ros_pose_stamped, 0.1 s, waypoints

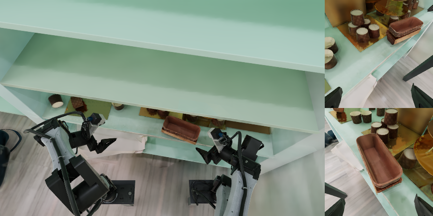R 189 -177 120, 63 60 -50, 68 -73 -1, 92. L 220 230 163, 46 -72 -51, -81 -58 8, 92. Camera -84 20 917, 48 -2 -88, 0 -100 2
right_pose: {position: {x: 0.1891, y: -0.1767, z: 0.1201}, orientation: {x: -0.806, y: -0.312, z: -0.466, w: 0.189}}
right_gripper: {position: 0.0918}
left_pose: {position: {x: 0.2195, y: 0.2299, z: 0.1630}, orientation: {x: 0.781, y: -0.383, z: 0.421, w: 0.257}}
left_gripper: {position: 0.0918}

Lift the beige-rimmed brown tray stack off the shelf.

right_pose: {position: {x: 0.2114, y: -0.1827, z: 0.1012}, orientation: {x: -0.778, y: -0.343, z: -0.484, w: 0.209}}
left_pose: {position: {x: 0.2098, y: 0.1904, z: 0.1508}, orientation: {x: 0.736, y: -0.444, z: 0.427, w: 0.281}}
